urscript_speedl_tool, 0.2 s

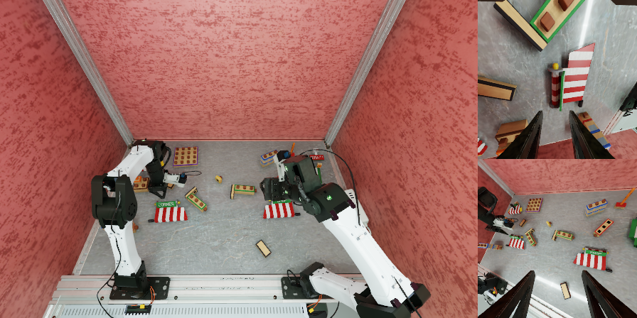R 116 600 381, -37 70 61, 93 25 28, 68. L -318 806 465, 3 98 -21, 10 -21 -97, 39. Camera 893, 1 77 63, 100 -1 0

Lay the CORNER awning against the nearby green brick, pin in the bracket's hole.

speedl(in_tool([0.000, 0.000, 0.000, 0.00, 0.00, 0.00]), a=5) # right
rq_move(65) # right
speedl(in_tool([-0.004, 0.000, 0.031, -0.03, -0.02, 0.01]), a=5) # left
rq_move(151) # left
